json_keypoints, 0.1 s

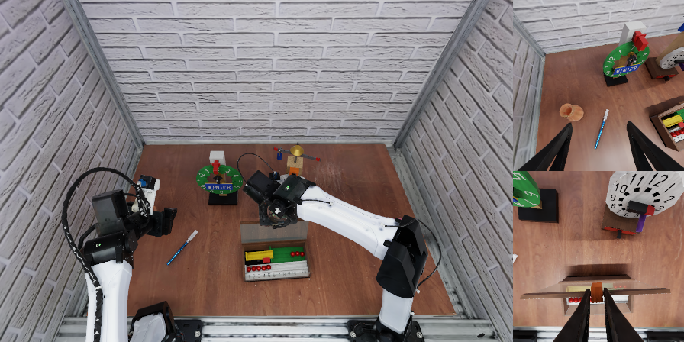R 289 -3 170, 36 2 -93, 7 -100 0, 18. L 272 319 239, 76 -17 -63, -21 -98 2, 72. Camera -108 50 896, 62 0 -79, 0 -100 0
{"right": {"points": [245.7, -5.8, 282.4, 287.2, 16.3, 170.4, 289.9, -22.0, 170.4]}, "left": {"points": [181.4, 339.7, 314.9, 262.9, 274.1, 240.2, 281.9, 364.5, 238.7]}}

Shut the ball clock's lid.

{"right": {"points": [245.6, -5.9, 282.4, 287.4, 13.4, 170.4, 289.7, -19.1, 170.4]}, "left": {"points": [181.3, 339.6, 314.7, 262.7, 274.0, 239.9, 281.8, 364.3, 238.5]}}
